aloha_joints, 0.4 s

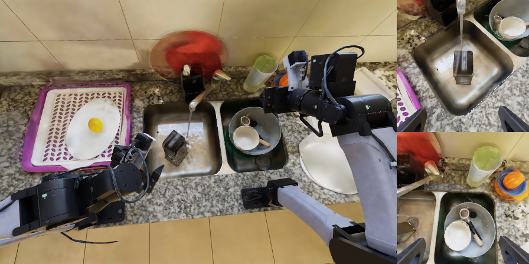R joints 4 61 71 -60 1 0, 280 -292 256, 63 3 -78, 6 -100 0, 91. L joints -75 50 47 -49 -24 -28, 134 98 180, 54 -43 -72, -62 -79 0, 91. Camera 9 -3 707, 35 -9 -93, -9 -99 6
[-1.305, 0.875, 0.820, -0.850, -0.412, -0.497, 0.99, 0.061, 1.065, 1.245, -1.055, 0.018, -0.002, 0.99]

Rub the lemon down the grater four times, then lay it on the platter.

[-1.306, 0.876, 0.815, -0.895, -0.417, -0.494, 1.00, 0.061, 1.065, 1.245, -1.055, 0.018, -0.002, 1.00]
